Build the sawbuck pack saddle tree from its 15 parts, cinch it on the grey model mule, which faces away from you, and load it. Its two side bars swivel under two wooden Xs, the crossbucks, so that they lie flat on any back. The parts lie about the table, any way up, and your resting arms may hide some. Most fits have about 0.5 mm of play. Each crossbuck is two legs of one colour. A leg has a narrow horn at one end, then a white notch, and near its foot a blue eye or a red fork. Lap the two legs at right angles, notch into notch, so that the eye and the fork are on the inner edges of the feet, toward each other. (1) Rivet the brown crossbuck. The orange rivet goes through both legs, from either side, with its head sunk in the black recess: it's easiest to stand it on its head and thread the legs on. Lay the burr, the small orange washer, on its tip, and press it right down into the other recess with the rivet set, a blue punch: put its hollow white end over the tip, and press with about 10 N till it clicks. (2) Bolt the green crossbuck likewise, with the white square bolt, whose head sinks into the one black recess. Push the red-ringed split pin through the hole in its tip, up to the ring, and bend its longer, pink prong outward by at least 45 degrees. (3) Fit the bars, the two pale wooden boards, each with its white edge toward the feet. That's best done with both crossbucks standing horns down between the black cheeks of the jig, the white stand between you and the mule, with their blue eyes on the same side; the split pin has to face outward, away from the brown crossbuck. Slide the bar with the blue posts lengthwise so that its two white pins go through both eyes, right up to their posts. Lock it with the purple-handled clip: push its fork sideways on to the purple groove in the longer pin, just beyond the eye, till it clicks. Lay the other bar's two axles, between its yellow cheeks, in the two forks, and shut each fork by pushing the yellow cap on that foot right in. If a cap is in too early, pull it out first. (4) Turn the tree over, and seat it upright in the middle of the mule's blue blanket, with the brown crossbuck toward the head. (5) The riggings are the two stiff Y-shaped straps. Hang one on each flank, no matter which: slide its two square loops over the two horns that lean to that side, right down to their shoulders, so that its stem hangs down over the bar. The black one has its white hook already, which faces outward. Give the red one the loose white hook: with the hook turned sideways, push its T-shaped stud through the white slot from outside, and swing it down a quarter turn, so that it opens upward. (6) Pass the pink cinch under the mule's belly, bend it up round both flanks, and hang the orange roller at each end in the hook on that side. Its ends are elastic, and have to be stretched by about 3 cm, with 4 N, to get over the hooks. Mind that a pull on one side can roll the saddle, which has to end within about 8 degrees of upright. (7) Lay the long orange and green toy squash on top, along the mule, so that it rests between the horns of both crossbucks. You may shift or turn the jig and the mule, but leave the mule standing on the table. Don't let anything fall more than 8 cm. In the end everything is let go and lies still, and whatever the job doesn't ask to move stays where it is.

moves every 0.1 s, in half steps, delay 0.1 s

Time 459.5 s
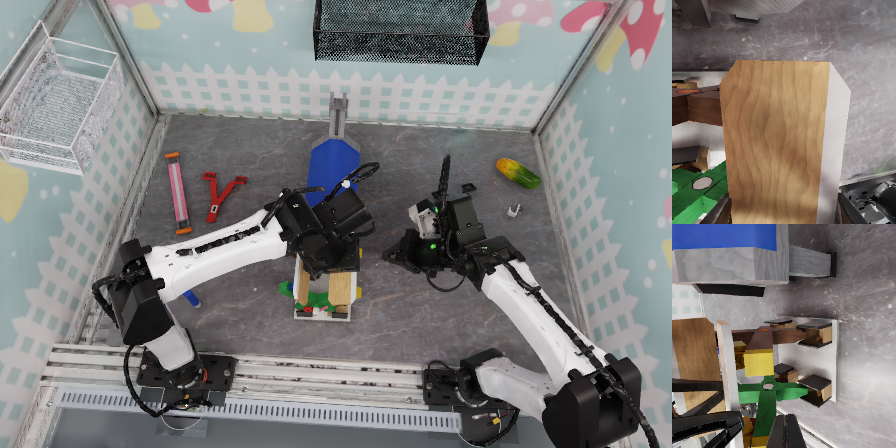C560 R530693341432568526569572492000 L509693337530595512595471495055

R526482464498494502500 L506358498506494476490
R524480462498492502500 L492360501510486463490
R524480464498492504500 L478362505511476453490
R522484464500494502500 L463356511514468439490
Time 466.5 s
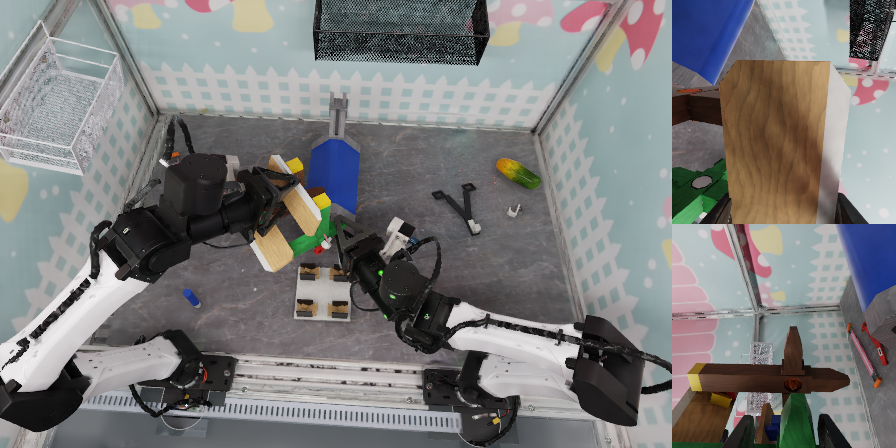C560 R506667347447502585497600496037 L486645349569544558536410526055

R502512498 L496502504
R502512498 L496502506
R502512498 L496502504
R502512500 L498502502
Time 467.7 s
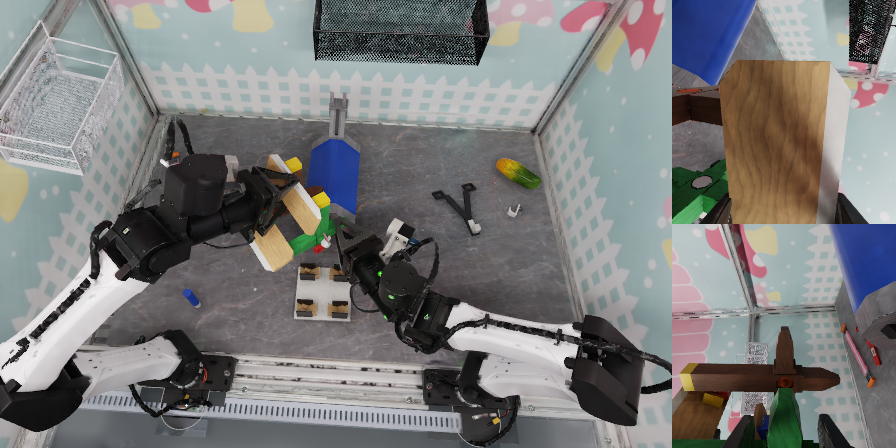C560 R506669347447504584499600495037 L485645350567544559535410526055

hold
R502498500500500500462
R500498500500500500462
R500498500500500502483
R500498500500500502483
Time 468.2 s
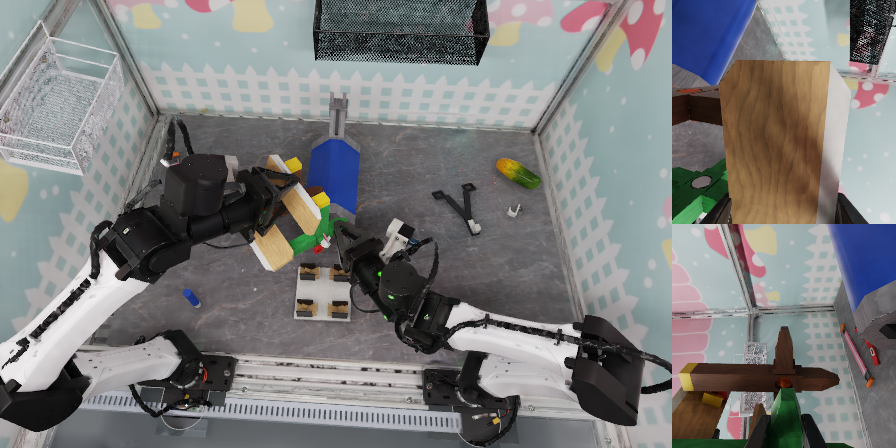C560 R506669347447504584500600495017 L485645350567544559536410527055

R502498500500500502483
hold
R500498500 L500500500500500500530
L500500502500500500530
L494496494500500500526
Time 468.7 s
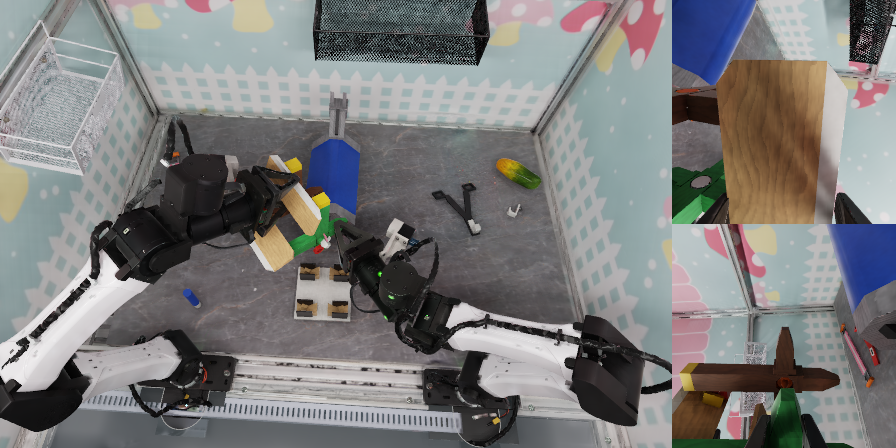C560 R506670347446505584501600494017 L485645350567544559535410526070

R498484502502500506490 L483496487
R498482502502500506490 L464486472
R498482502502500506490 L445476458
R498482500502500506490 L414472448
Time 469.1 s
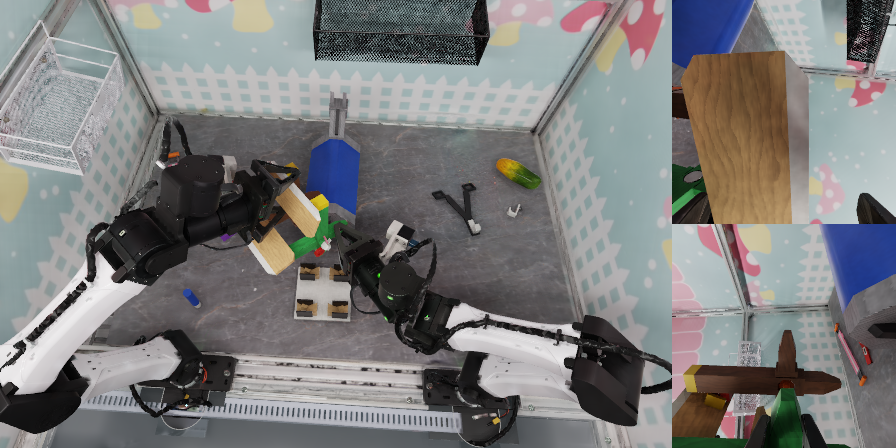C560 R506672346446508584504600493017 L483641347569541560533409524084

R498476500503500510490 L392488447495500508500
R498464502505500516490 L382532470488500523500
R498462502505500516490 L391562487480506535500
R500458500511502511490 L422592531475514550479
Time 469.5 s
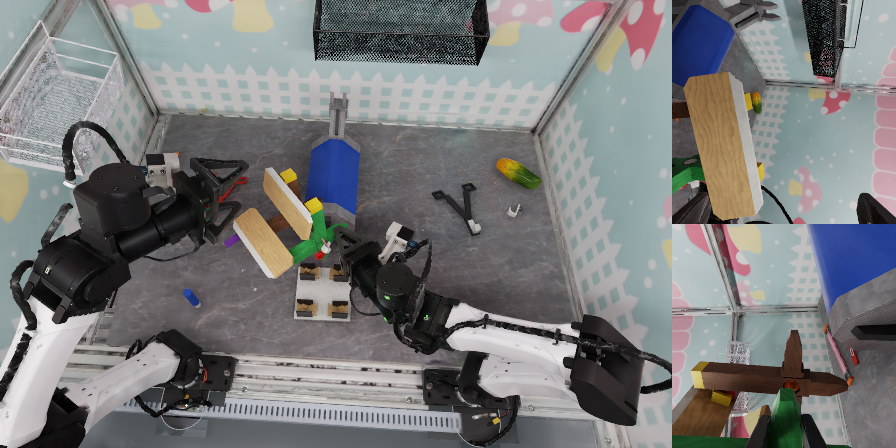C560 R506674346446510584507599492017 L465632344564533569528406519084

R502454498515504507490 L454612563468522560479
R510440495525510488490 L478630590463532569470
R520430493536516470490 L471640608463530573481
R527412486547522451490 L455642603465528575489
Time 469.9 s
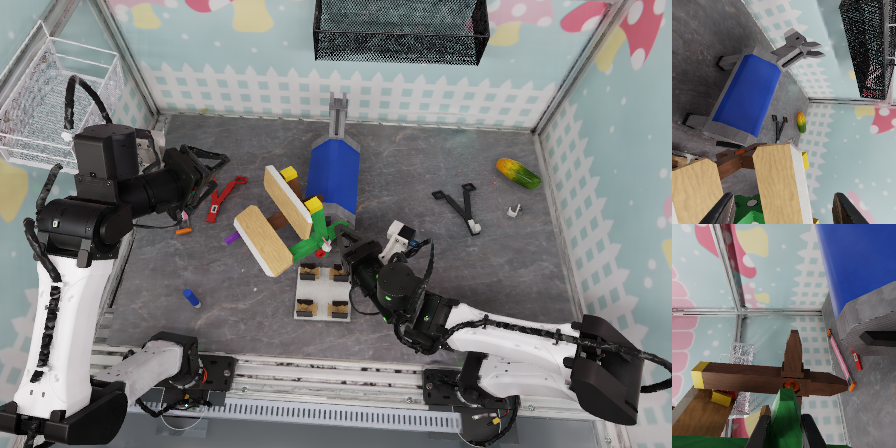C560 R506672346448507585510599497017 L456642359554555564553419525051

R537400485552526438490 L442644596467528576500
R546398501551528426490 L431642579467532574500
R551402515549528419490 L425648571463536575500
R550404531546526409490 L418662560457540571500
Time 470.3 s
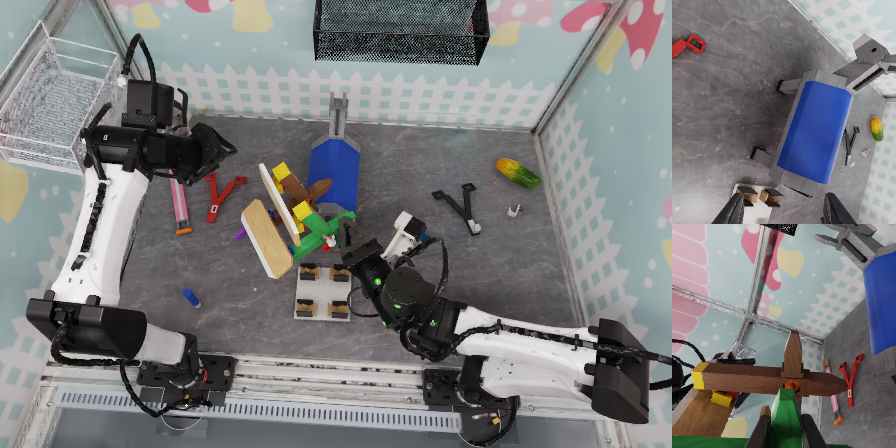C560 R509658344457498590536591520017 L450661381539577550580445524045

R547406539542522403490 L415670546450544567500
R551406543539518397490 L412674528446550564500
R551408539535516395490 L409674516442554560500
R538418534531512394490 L410672498437556552500
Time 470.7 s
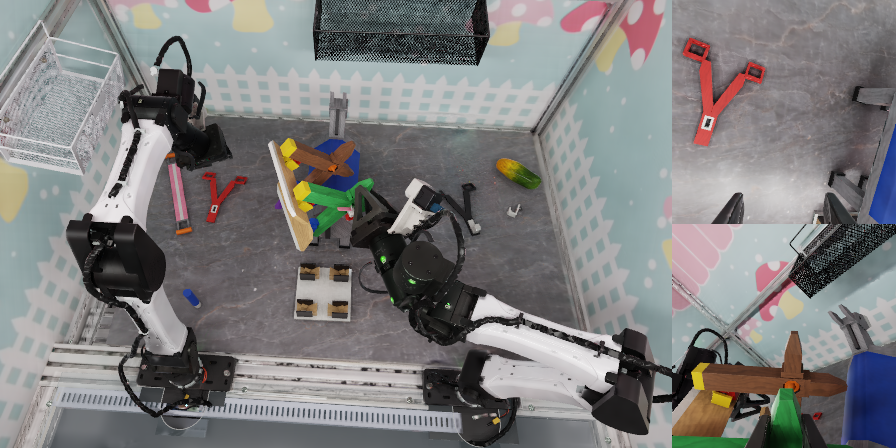C560 R517642351468494595573563529017 L440684397520593532596475513045

R524430534529510394490 L411670484435556548500
R489462549523516392490 L423654465440548538500
R456492565519522392490 L439638452446538530500
R423530581511528391490 L458600447457526519500
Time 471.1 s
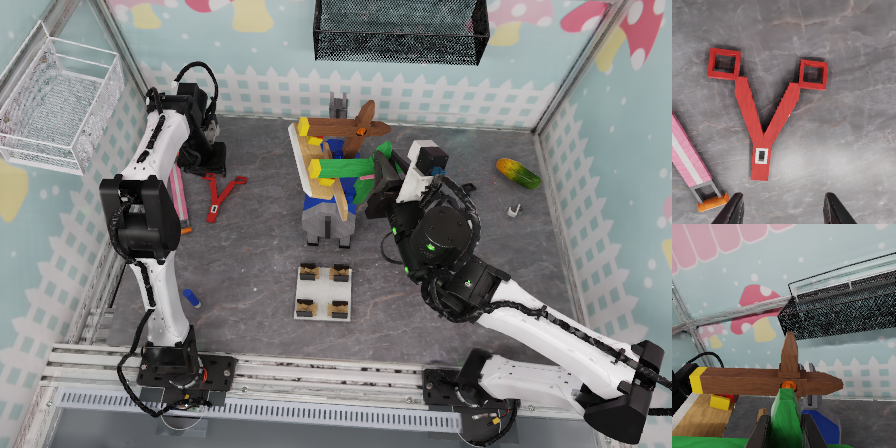C560 R521628360476493597596514524017 L430711403503600509599498489045

R418546588511534395490 L470576446465514510500
R423548583511538401490 L476556441468506506500
R431536575514540409490 L480546439468502504500
R440532562513538419490 L482540439468500504500
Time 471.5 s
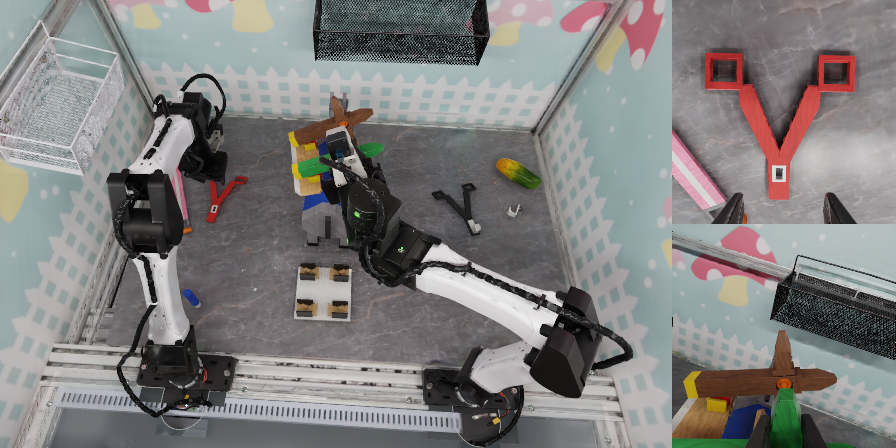C560 R507642374487502599593466513017 L428716404500600508599501483045

R447536554511536425490 L482534437468500504500
R466538534508528441490 L484534435466500504500
R479540521505522454490 L486530439468500502500
R494526506502514472490 L490522447472500502500
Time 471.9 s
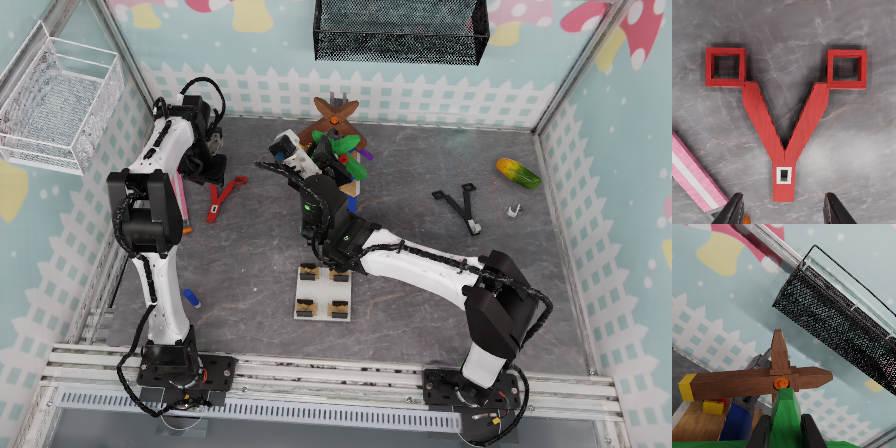C560 R498652383502500600577436498017 L427718403499600505599502483045

R500514498503508482490 L497512454478500501500
R500506494501504488490 L500504464484500501500
R496510494499502488490 L502500476488500501500
R494518494495500486490 L503498486494500498500
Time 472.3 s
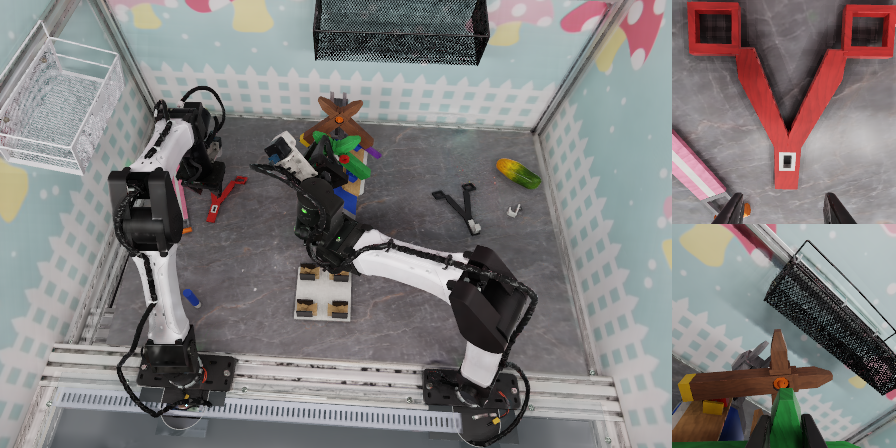C560 R499652384509496600574433491017 L426721398498600496599501483045

R490522497493498484490 L502498494
R490524497493498484490
R488524497493498484490 L502498502
R490524499493498484490 L502498504
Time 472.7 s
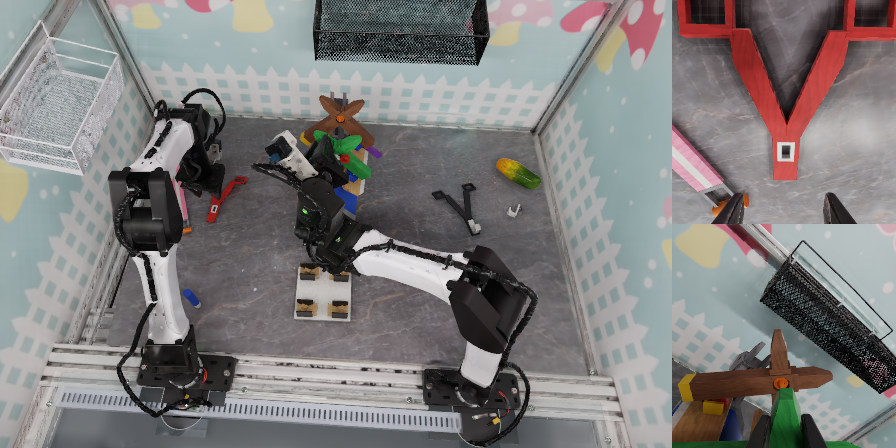C560 R498652384509496599574433490017 L426721397498600494599501483045

R492524501493498486490 L502498504
R496520500495498488490 L502498504
R498516500495498492490
R498510500
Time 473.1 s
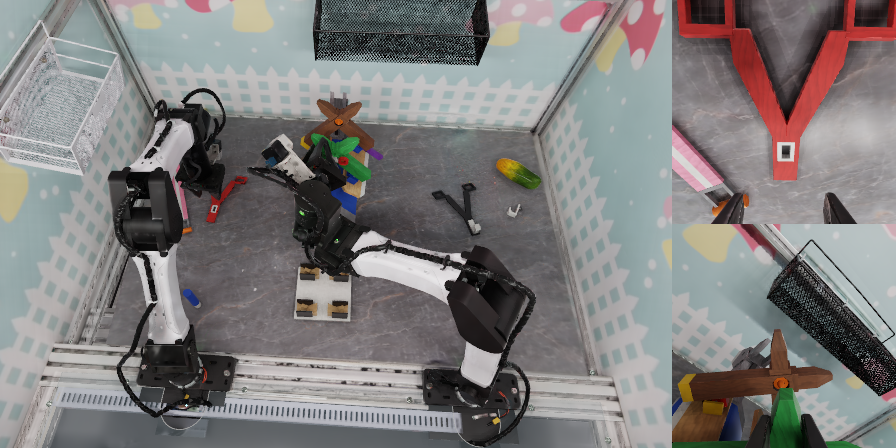C560 R498654383509497600571430492017 L426721397498600494599501483045

R498504500
hold
hold
hold
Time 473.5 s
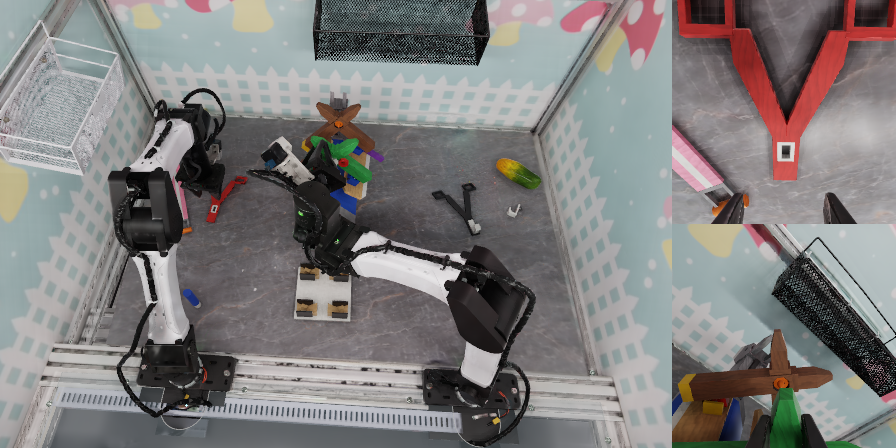C560 R497655383508498600569428493017 L426721397498600494599501483045

hold
hold
hold
hold
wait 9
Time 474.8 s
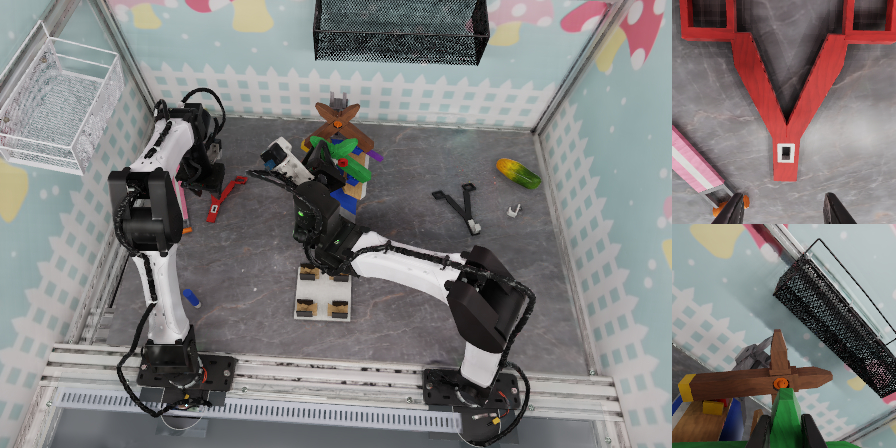C560 R497655383507498600569428494017 L426721397498600494599501483045

R500506500502502502490 L500510498
R500514500504502502490 L502520496
R500520500506502504490 L502538494498500500500
R498522500508504503490 L501550488
R496520500508504503490 L503548488
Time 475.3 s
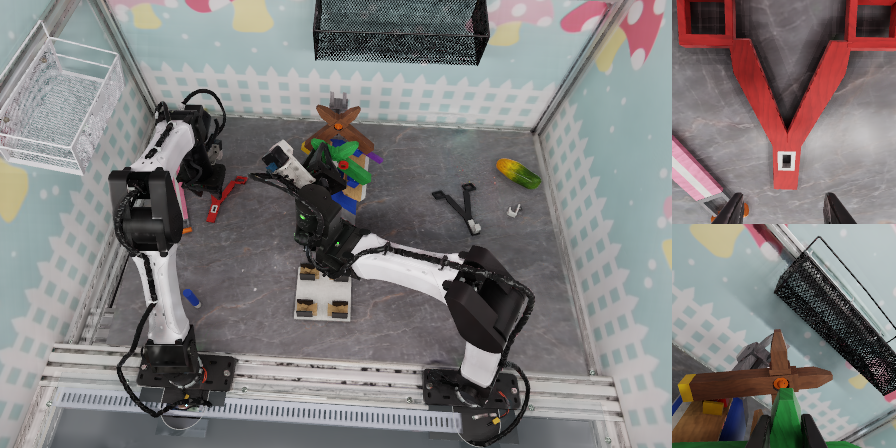C560 R498657383507497600570429493017 L426723397498600495599501483045

R496512500506504502490 L503546492
R496504498 L502542494
R498498498 L503540492
L503540490
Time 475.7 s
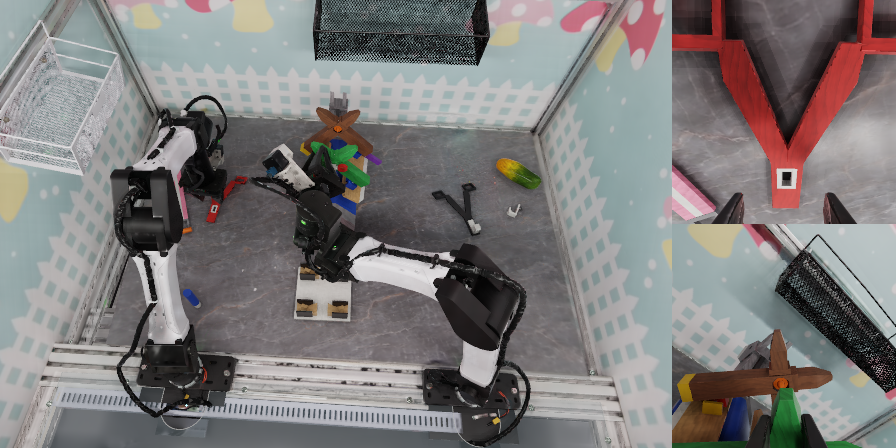C560 R497659383508495600571430491017 L426727397498600496599501483045

L503536488494500500500
R496504500 L503536488494500500500
R496504500 L503536488494500500500
R496504500 L503534486492500501500
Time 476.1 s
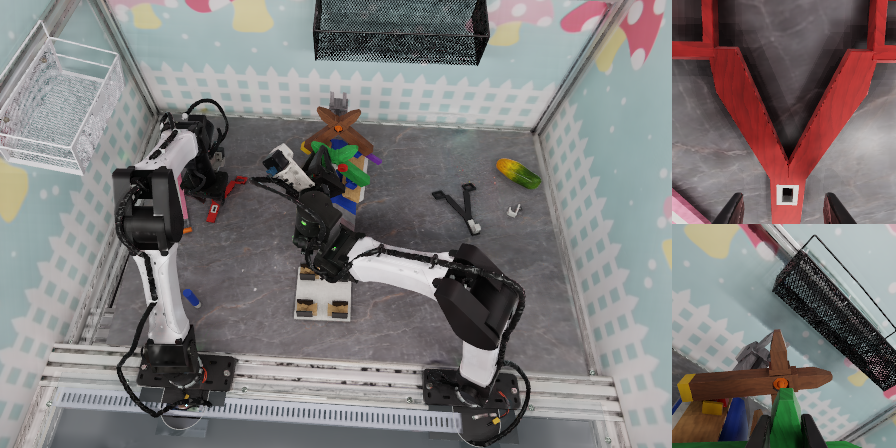C560 R497659383509495599571430490017 L426730398498600497599501483045

L503530486492500501500
L503524484492500501500
L503520484494500500500
L503518484494500500500
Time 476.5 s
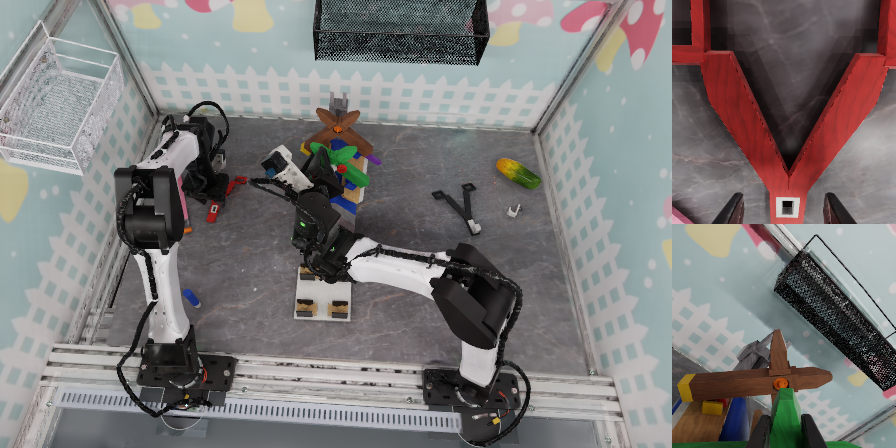C560 R497659383509495599570430490017 L426732398498600496599501483045

L503518484494500500500
L503512488
L502508494
L500506496
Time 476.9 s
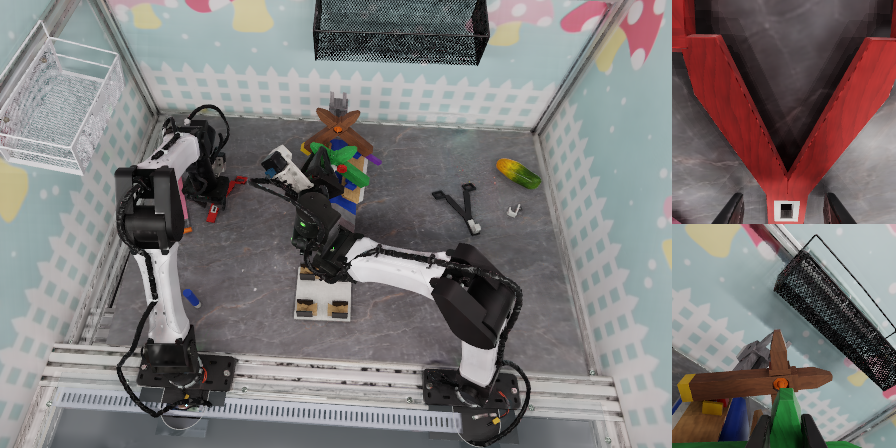C560 R497659383509494599570430489017 L426733396498600494599501483045

L500504496
L500502498
hold
hold
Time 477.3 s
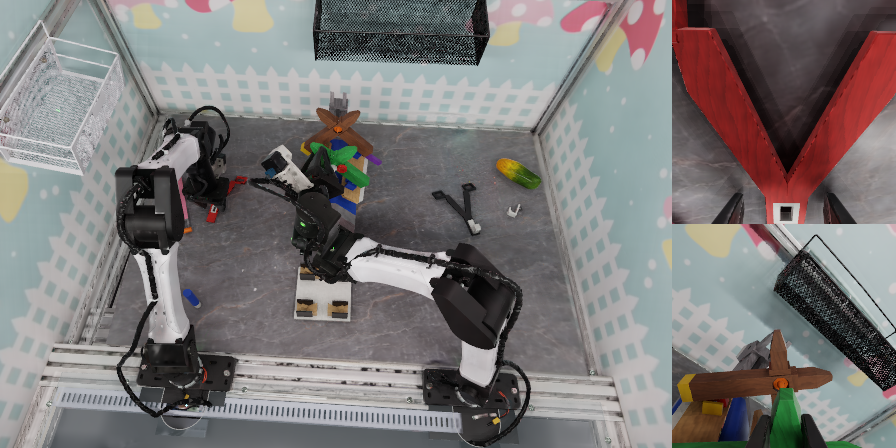C560 R497659383509494599570430489017 L426734396498600494599501483045

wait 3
L498498500500500502460
L498498500500500502460
L500498500500500500476
L500498500500500500480
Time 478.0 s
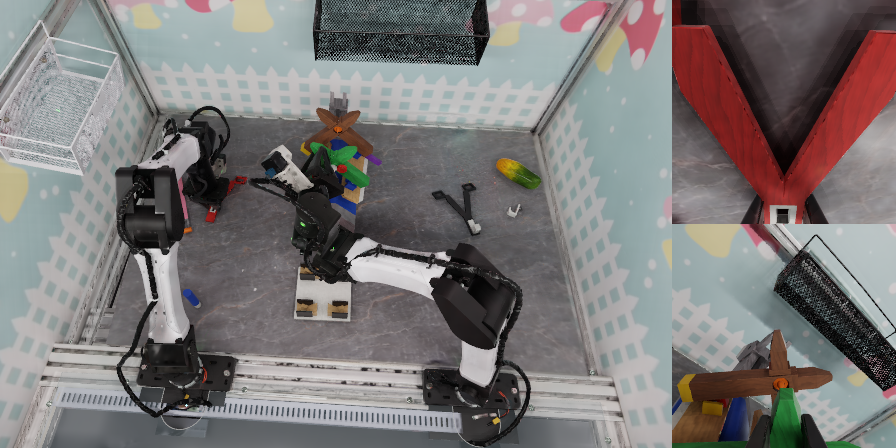C560 R497659383509494599570430489017 L426734396498600494599500483021

L500498500500500500480
L500498500500500500480
R498504500
R498510502
R498516502
R498522500500498500490
R498524500
R500528500
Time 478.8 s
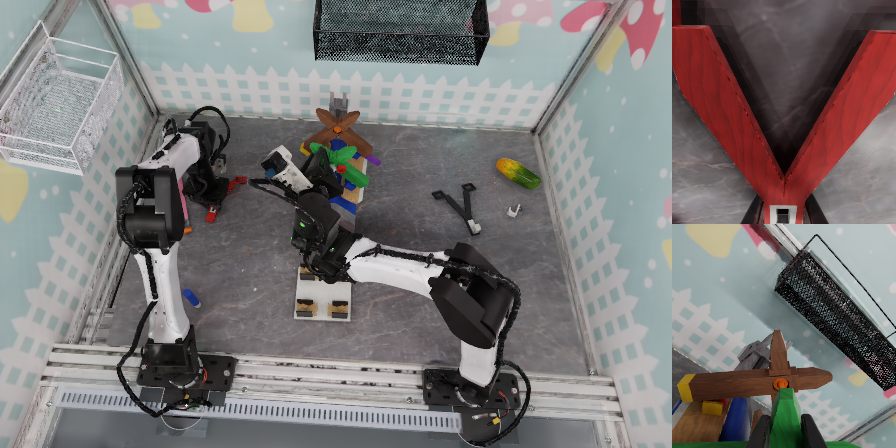C560 R497660383509494599571430489017 L426734396498600494599500483021

R500532500498498498490
R498534500
R498536500
R498540500496496496490
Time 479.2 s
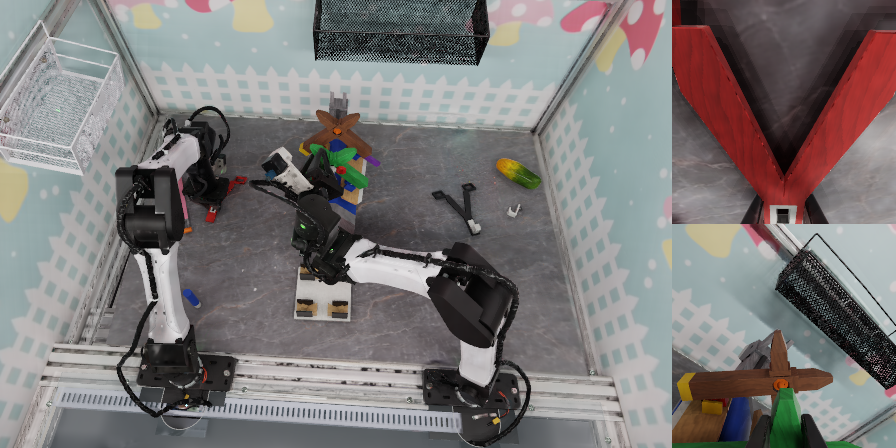C560 R497661383509494599571431489017 L426734396498600494599500483021

R500538500496496496490
R500534500
R500528502
R502526502
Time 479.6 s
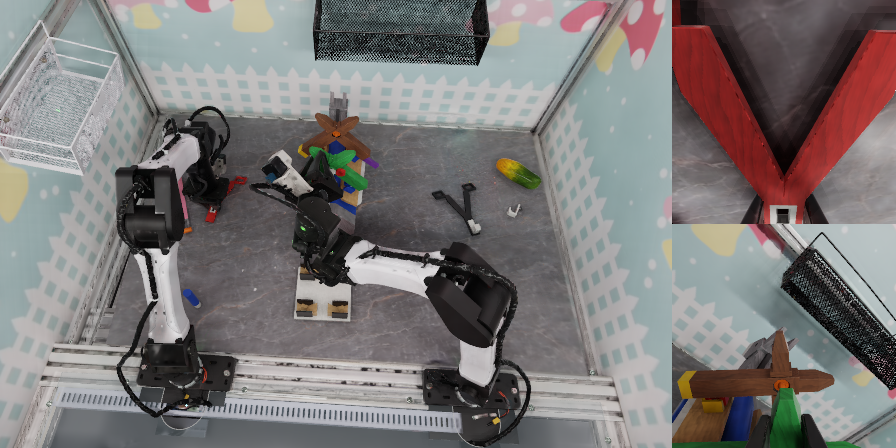C560 R496663383508494600571430490017 L426734396498600493599500483021

R502526502
R502524502
R502522502
R500516502
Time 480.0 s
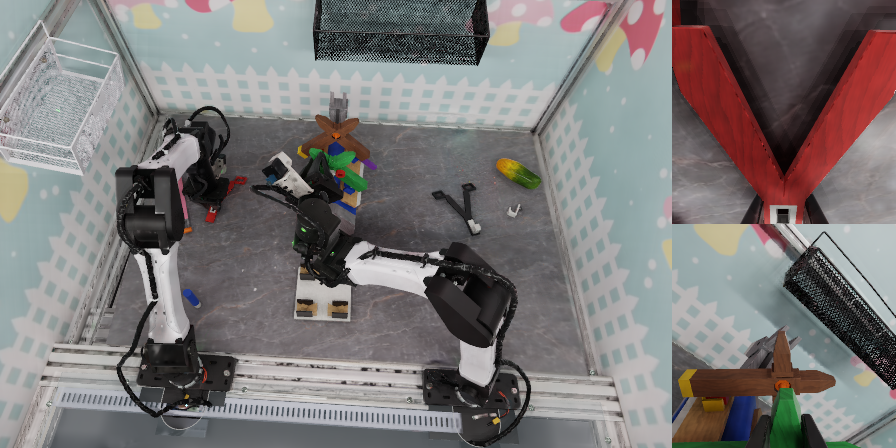C560 R496664383507495600571430491017 L426734396498600493599500483021

R500514502
R500514502
R500512500
R498510500
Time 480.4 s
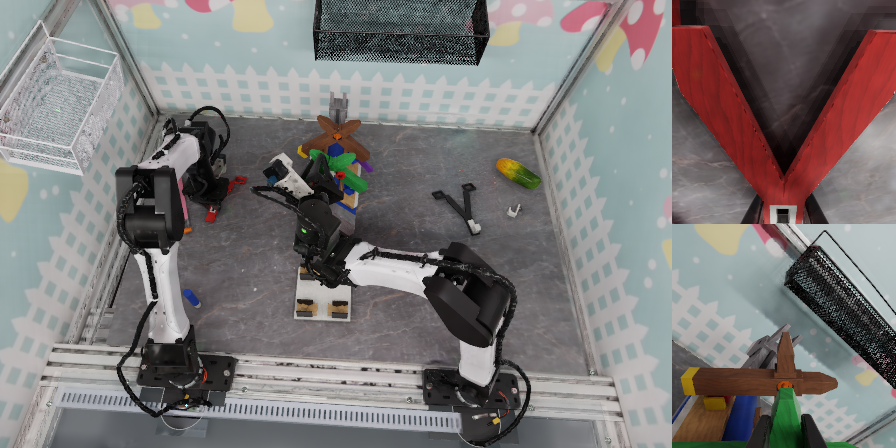C560 R497664383507494600571430491017 L426734396498600493599500483021

R498510500
R498510500
R498510500
R498510500
R500510502
R500510502
R498510500
R498510500
R498508500
R500508502
R498508500
R498508500
R498508500
R500508502498500498517
R500508502498500498517
R497506490500500498515
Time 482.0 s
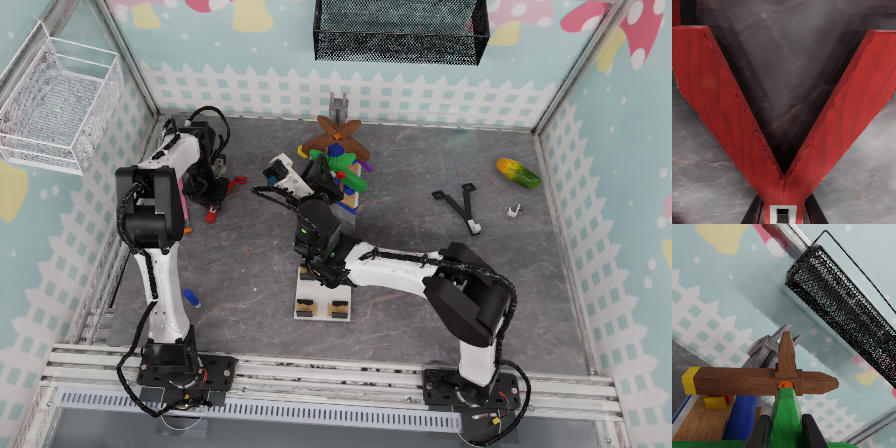C560 R496665383507495600571430492025 L426734396498600493599500483021

R501490478
R503484452
R501480426
R512482407492500501500
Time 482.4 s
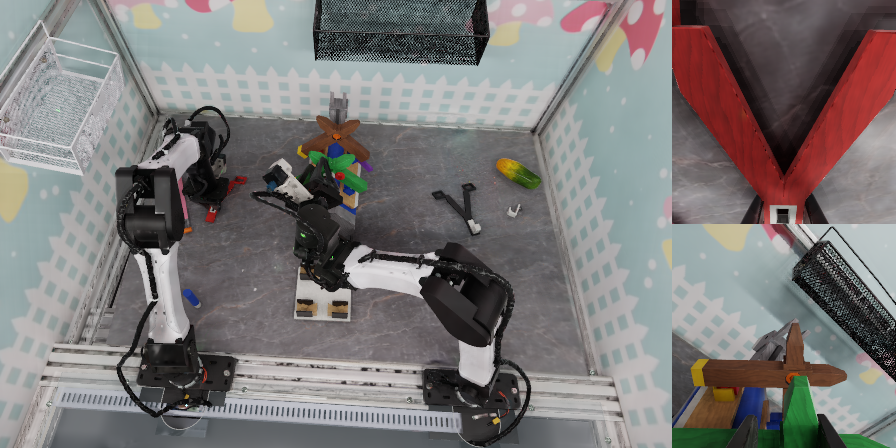C560 R496668381506496600571430492033 L426734396498600493599500483021

R523478400484498499500
R574474413468500500510
R617472426454506503510
R647492456440510496506
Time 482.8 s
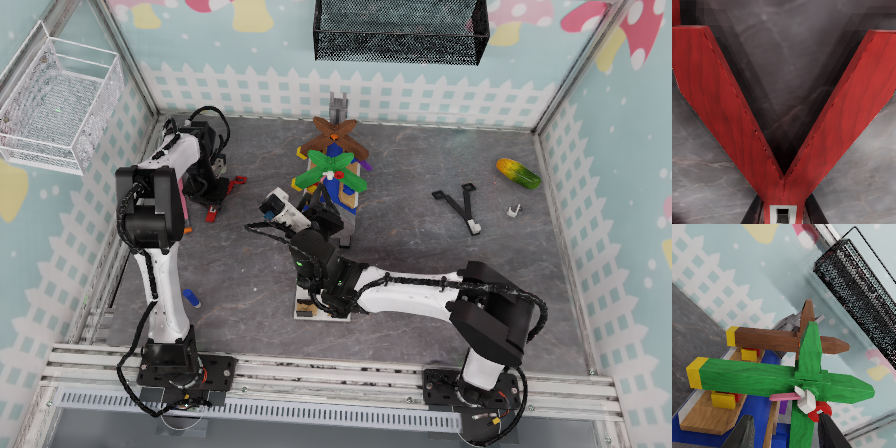C560 R497669366500507600567426506040 L426734396498600494599500483021

R653524478429510487500
R657544515413508482500
R662548531400506481500
R663536511391504495500
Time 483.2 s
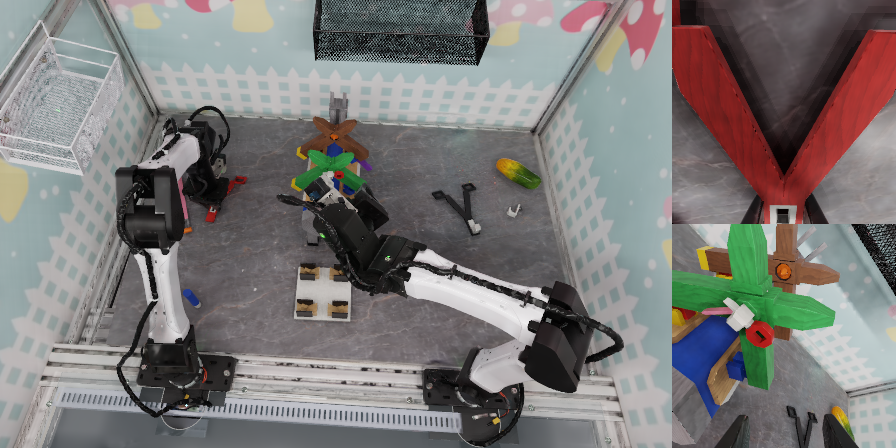C560 R520671367507540591566430526043 L426734396498600494599500483021

R657528481386502508500
R636544467393504515500
R622558466399506519500
R602580491417510516500
